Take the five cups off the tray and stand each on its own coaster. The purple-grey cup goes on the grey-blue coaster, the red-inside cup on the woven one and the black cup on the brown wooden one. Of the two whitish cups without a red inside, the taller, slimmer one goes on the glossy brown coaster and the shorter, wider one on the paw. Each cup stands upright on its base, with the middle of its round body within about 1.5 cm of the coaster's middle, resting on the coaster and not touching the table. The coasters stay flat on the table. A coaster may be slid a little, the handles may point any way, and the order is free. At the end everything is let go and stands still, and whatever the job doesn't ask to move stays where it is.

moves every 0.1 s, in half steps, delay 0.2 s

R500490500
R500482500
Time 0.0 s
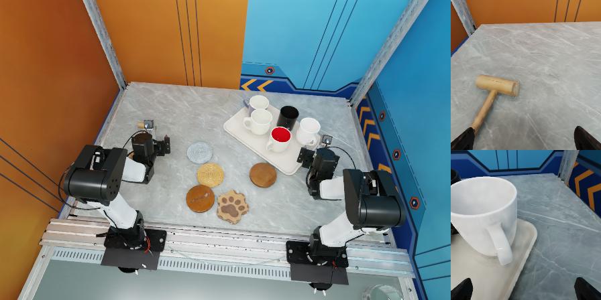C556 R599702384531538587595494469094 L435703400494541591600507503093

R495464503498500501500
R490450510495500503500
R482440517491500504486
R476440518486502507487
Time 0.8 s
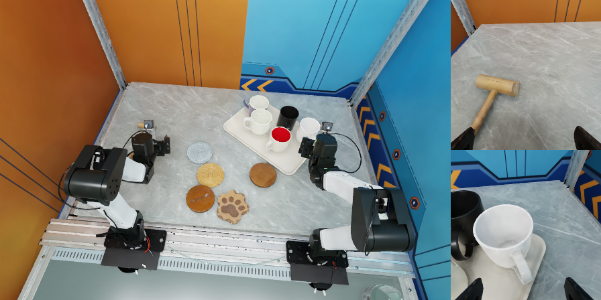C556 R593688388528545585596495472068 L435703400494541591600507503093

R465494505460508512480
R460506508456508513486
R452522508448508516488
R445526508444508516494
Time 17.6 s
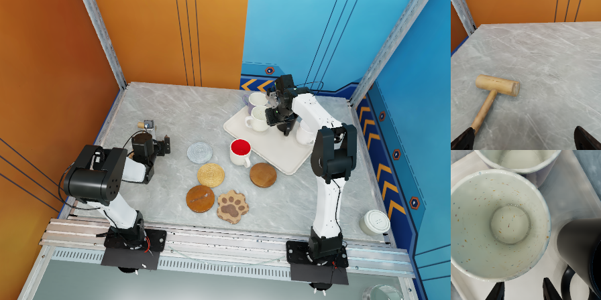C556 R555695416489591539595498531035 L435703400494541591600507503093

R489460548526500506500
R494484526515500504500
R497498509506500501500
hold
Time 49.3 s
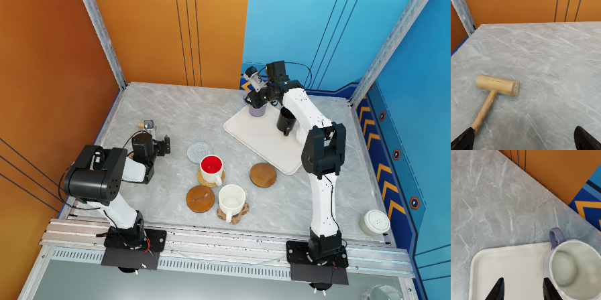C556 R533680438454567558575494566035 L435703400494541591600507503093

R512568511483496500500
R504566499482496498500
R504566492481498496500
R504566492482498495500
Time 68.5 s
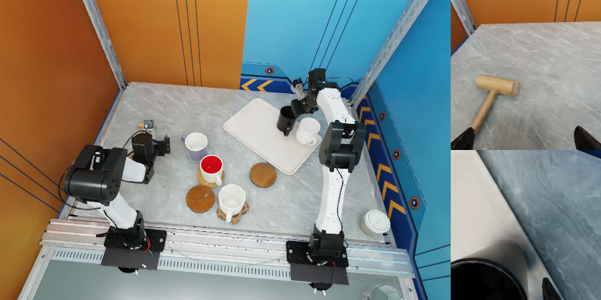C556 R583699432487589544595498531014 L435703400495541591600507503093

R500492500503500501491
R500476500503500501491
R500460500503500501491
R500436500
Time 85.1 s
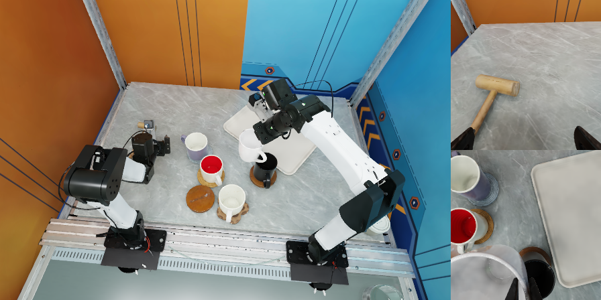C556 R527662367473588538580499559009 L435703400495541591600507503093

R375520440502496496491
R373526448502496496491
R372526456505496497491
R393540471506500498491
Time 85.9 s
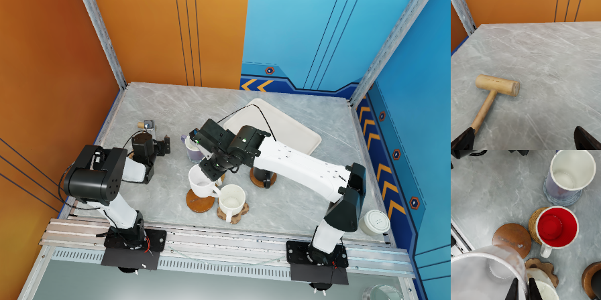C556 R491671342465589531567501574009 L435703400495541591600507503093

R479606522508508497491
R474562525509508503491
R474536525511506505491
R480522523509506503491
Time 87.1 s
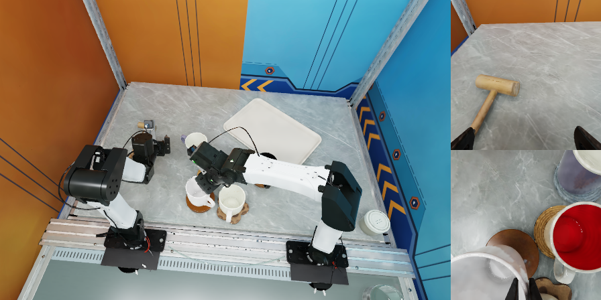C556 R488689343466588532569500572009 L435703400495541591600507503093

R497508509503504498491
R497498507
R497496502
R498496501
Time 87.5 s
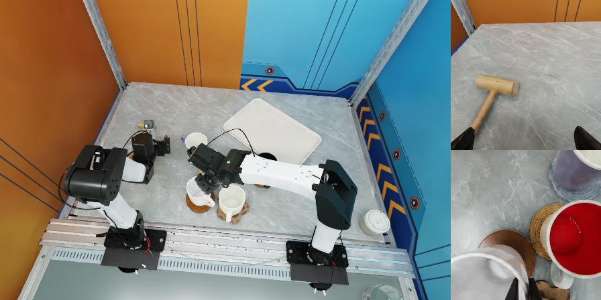C556 R489692344469589534570497571009 L435703400495541591600507503093

R497498499
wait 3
R498508501
R498518501
R498518501500500500521
R503522498499500498521
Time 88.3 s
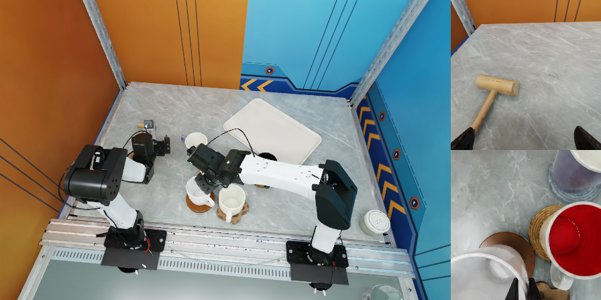C556 R488692345468588535571497571009 L435703400495541591600507503093

R508510497498500497517
R516502492497500492500
R519478489495500489500
R520452491495500489500
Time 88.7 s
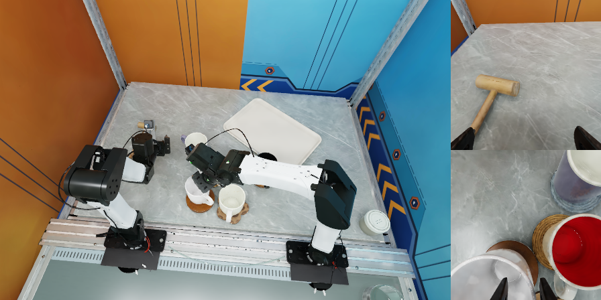C556 R486691346465586537571499570029 L435703400495541591600507503093

R525440490495500489500
R533448488494500487500
R556474484492504484500
R572488485492508484500
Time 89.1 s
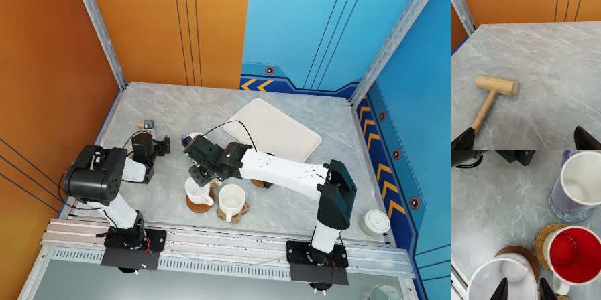C556 R483679347462584538571500570029 L435703400495541591600507503093

R604498490495518486500
R630502496498526489500
R664512503499536491500
R674512508502540492500
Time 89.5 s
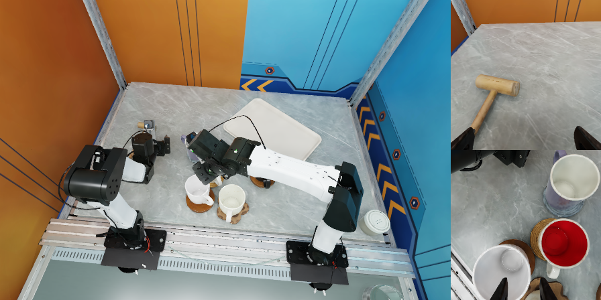C556 R495675346466585541576500564029 L435703400495541591600507503093

R665514509503540493500
R651514509503538493500
R624520505500532493500
R605524502499526491500
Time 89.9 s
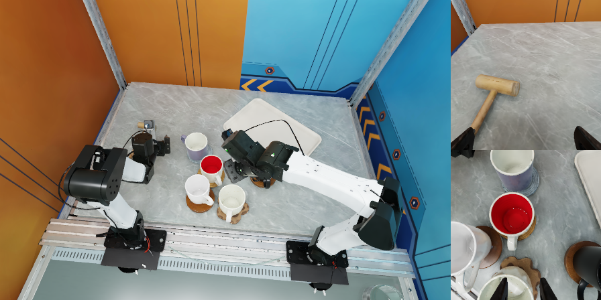C556 R516673348472583549587500549029 L435703400495541591600507503093

R572528495496516491500
R548528492495508489500
R531528489494504487500
R527528489494502487500
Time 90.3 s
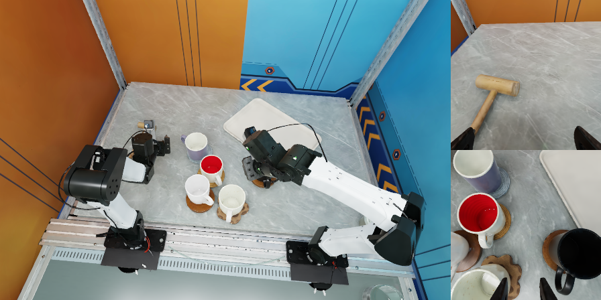C556 R526672349476581553592501540029 L435703400495541591600507503093

R527528489492502488500
R527528489492502488500
R525526490492502488500
R519518489494500492500
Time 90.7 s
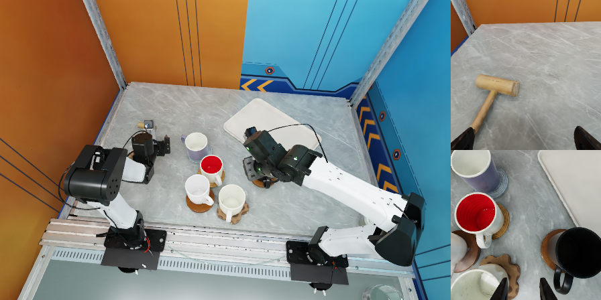C556 R527674349477582553592500540029 L435703400495541591600507503093

R513510494497500495500
R508504497
hold
hold
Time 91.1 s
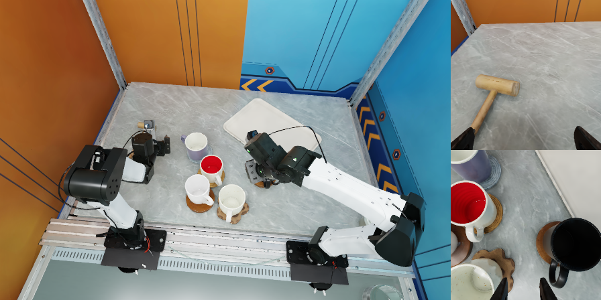C556 R529676348481584551592498539029 L435703400495541591600507503093

hold
hold
hold
hold
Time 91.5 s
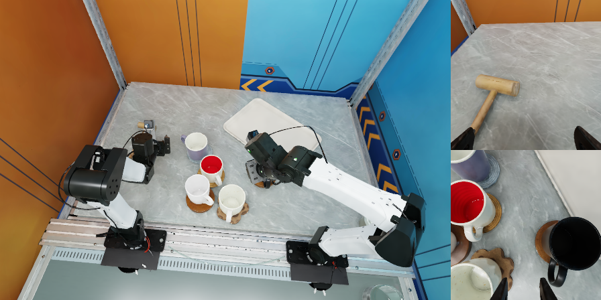C556 R529676348481584551592498539029 L435703400495541591600507503093

hold
hold
hold
hold
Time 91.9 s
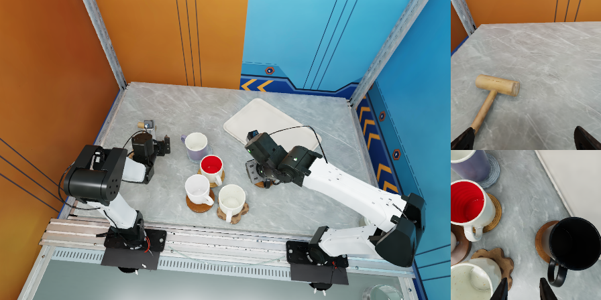C556 R529676348481584551592497539029 L435703400495541591600507503093

hold
hold
hold
hold
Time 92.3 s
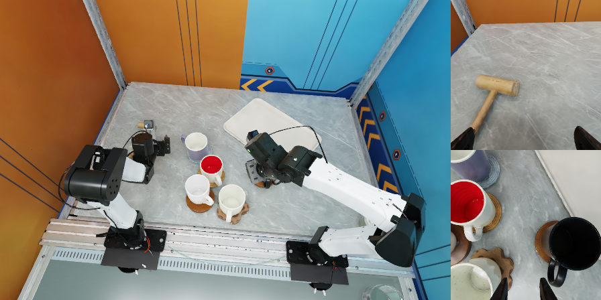C556 R529676348481584551592497539029 L435703400495541591600507503093

done
